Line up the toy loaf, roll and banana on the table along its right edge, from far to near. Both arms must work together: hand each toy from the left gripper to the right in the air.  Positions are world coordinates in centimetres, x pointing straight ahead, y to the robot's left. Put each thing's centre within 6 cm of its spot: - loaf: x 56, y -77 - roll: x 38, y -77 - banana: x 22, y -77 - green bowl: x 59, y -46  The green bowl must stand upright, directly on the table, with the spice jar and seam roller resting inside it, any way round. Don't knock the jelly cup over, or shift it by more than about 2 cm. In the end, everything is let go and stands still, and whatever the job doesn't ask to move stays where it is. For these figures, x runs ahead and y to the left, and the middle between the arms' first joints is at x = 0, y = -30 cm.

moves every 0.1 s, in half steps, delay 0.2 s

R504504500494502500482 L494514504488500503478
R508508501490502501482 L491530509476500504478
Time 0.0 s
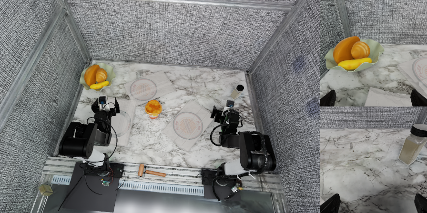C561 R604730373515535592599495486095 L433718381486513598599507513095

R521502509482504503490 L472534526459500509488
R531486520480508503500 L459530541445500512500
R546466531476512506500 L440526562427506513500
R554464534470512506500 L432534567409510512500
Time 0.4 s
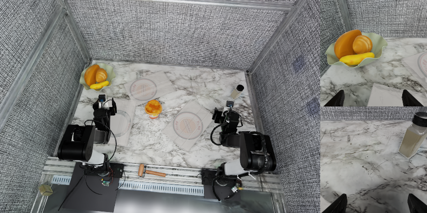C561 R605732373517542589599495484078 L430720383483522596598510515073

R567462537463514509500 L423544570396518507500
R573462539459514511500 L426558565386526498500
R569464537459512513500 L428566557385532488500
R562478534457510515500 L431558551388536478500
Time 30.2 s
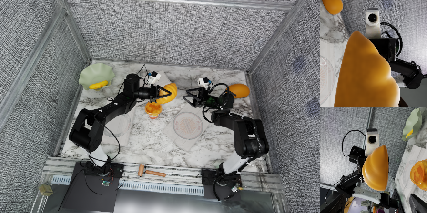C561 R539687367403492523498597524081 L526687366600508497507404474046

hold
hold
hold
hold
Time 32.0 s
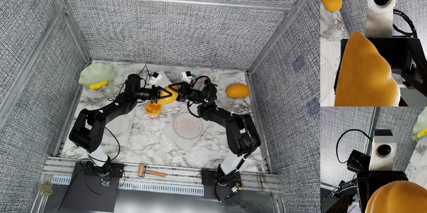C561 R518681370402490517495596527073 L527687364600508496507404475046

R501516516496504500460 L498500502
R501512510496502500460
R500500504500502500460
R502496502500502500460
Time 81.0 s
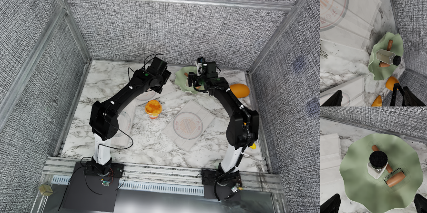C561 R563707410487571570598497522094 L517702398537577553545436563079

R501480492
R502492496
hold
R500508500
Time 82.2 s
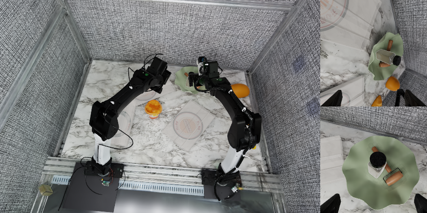C561 R564703408486569571598497522094 L517702398537577553545436563079

hold
hold
hold
hold
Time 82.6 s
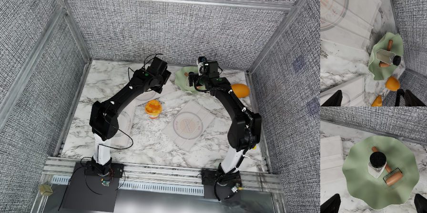C561 R564703408486569571598497522094 L517702398537577553545436563079

hold
hold
hold
hold
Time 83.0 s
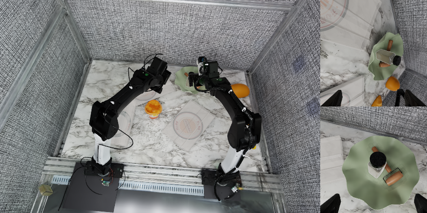C561 R564703408486569571598497522094 L517702398537577553545436563079

done
